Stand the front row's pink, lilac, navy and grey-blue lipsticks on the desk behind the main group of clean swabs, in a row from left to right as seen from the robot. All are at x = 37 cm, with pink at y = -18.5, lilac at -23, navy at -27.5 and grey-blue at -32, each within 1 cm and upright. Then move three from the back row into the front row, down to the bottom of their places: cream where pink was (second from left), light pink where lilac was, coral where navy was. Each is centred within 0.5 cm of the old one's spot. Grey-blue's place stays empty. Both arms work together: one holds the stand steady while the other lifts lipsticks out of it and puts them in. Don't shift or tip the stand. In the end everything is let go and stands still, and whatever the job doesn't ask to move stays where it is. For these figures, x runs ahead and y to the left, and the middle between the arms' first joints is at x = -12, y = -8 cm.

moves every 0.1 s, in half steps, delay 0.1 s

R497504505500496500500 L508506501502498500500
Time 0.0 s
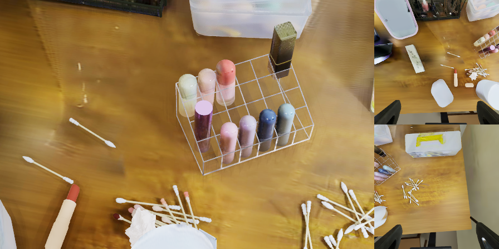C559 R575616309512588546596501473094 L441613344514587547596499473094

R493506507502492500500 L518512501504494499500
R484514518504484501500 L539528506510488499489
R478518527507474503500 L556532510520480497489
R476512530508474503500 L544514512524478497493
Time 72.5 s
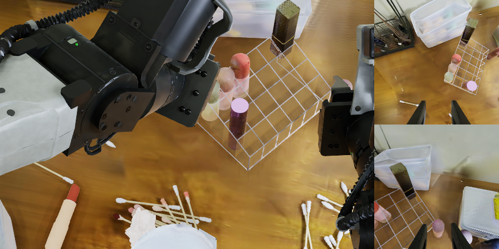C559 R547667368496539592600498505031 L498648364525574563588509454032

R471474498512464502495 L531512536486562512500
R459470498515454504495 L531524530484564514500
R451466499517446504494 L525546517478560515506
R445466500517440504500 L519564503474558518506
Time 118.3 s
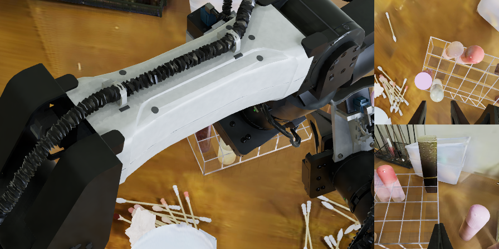C559 R538680366466526590593499536001 L511667356476591535579498561030

R500506498 L501402522522532483500
R500506498 L502414528520542487500
R500506498 L501422534519550491500
R500506498 L498430539519554493500
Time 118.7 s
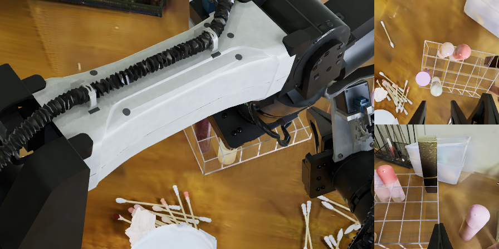C559 R538680366466526590593499536001 L511663356483591538587496549030

R500506498 L498432541519556493500
R500506498 L502428540519558491500
R500506498 L506424542521558491500
R500506498 L508424541521560491500
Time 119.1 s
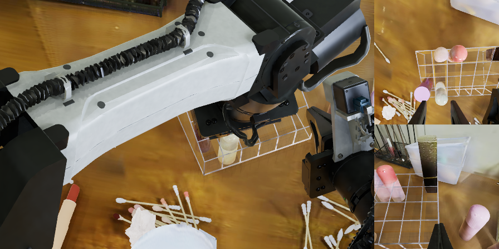C559 R538680366466526590593499536001 L509666358489592538597501526030

R500506498 L504428542521560491500
R500506498 L502434544519558491500
R500506498 L499438547519558493500
R499506496 L500442542517558493504
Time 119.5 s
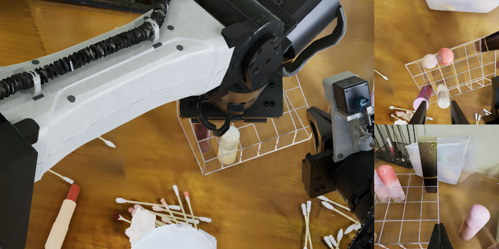C559 R538680366466526590593499536001 L509665361500592538600501498030

R500506498 L501446536515560494500
R500506498 L503444534515560494500
R500506498 L505436534517560491500
R499506496 L511426537521562489500
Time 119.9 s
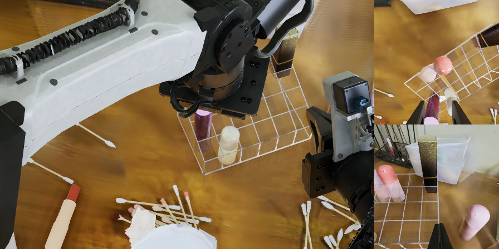C559 R538680366466526590593499536001 L507668365507594533596503472033

R500506498 L514422538522562487500
R500506498 L514418540524562486500
R500506498 L516414542524560486500
R500506498 L518410544526562486500
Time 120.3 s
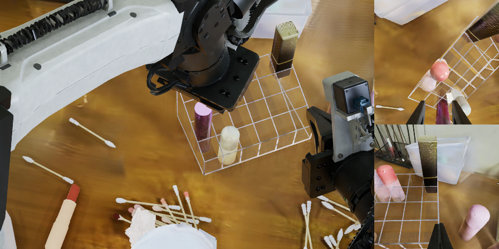C559 R538680366466526590593499536001 L506668367515595528585502448033

R500506498 L519408548526562486500
R499506496 L514426540523560489500
R500506498 L506448529515558494500
R499506496 L500468516510548497505
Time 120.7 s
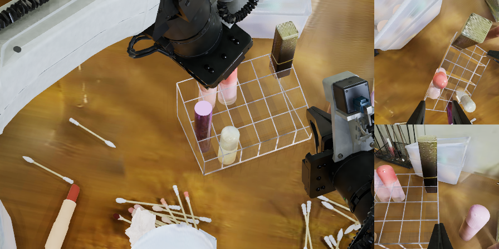C559 R538680366466526590593499536001 L508663373526593526568501427033

R500506498 L501472510508536497505
R500506498 L503468508510526497500
R500506498 L505460509511520494500
R500506498 L506458513513514492500
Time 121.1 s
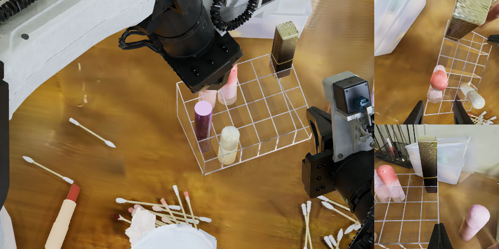C559 R538680366466526590593499536001 L507667372527595518556500417037

R500506498 L507460517511510492500
R500506498 L507464519511506492500
R499506496 L505466520511504492500
R500506498 L505458518511504492500
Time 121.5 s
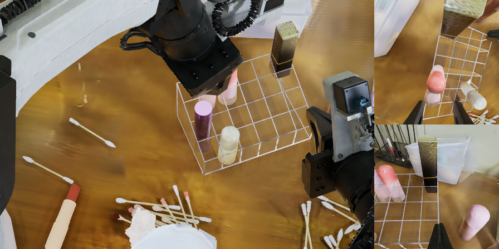C559 R538680366466526590593499536001 L507669371527595516552499415037

R500506498 L505452518513502490500
R500506498 L505452518513502490500
R500506498 L505452520513502490500
R500506498 L505452520513502490500
R499506496 L505450520513502490500
R500506498 L505452518513502492500
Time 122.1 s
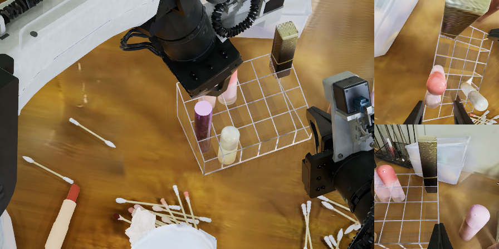C559 R538680366466526590593499536001 L507669372527595515552499415037

R500506498 L504458514511502492500
R500506498 L505464507509502495500
R499506496 L505468505509502495500
R500506498 L503470506507500495500
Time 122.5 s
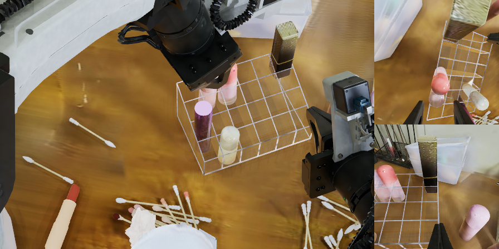C559 R538680366466526590593499536001 L507667373528594517551500414037

R500506498 L503474504507500495500
R500506498 L503484504506500497500
R499506496 L503496504
R499506496 L503504504
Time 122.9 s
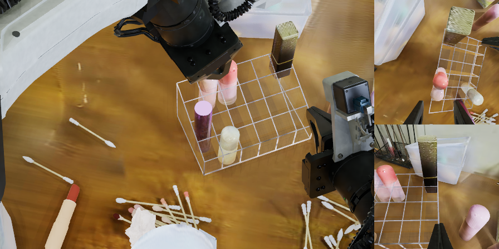C559 R538680366466526590593499536001 L507663373531593520551501414037

R500506498 L500508502
R500506498 L500508502
R499506496 L500508500
R499506496 L500508500
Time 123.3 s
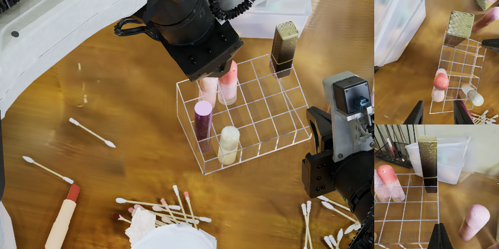C559 R538680366466526590593499536001 L508663374531593521551502414037

R500506498 L498508498
R500506498 L498508498
R500506498 L498508498
R500506498 L498508498
R500506498 L500514500
R500506498 L500520500496500503500
R499506496 L500532502494500503500
R500506498 L498540502493500505500
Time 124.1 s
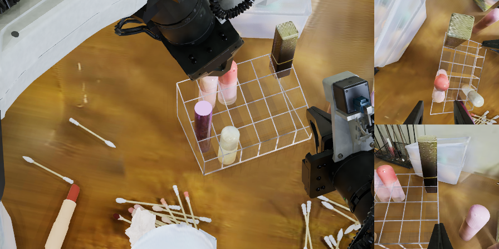C559 R538680366466526590593499536001 L508662374531593521551502414037

R499506496 L500548502491500505500
R500506498 L500552502491500505500
R499506496 L500552500491500505500
R500506498 L498548500491500505500
R500506498 L498548500491500505500
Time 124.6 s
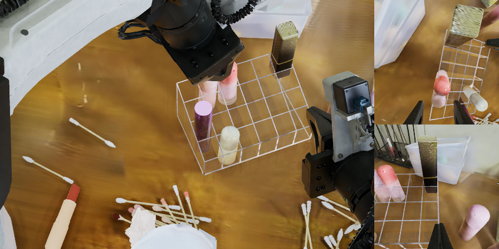C559 R538680366466526590593499536001 L508665375530593520551501414037

R499506496 L498552498491500505500
R500506498 L498546498491500505500
R500506498 L498538498493500505500
R500506498 L495536497493500505500
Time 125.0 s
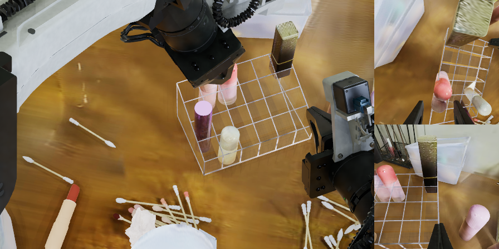C559 R538680366466526590593499536001 L508668375530594519551501414037

R500506498 L495534497493500505500
R500506498 L495534497493500505500
R500506498 L495534497493500505500
R500506498 L495530497493500505500
R499506496 L498520498
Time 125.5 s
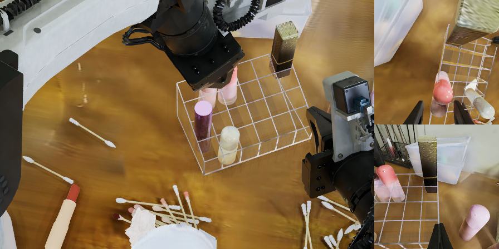C559 R538680366466526590593499536001 L508670375529594517551500414037

R499506496 L498506498
R499506496
R500506498 L498496498
R500506498 L498496498
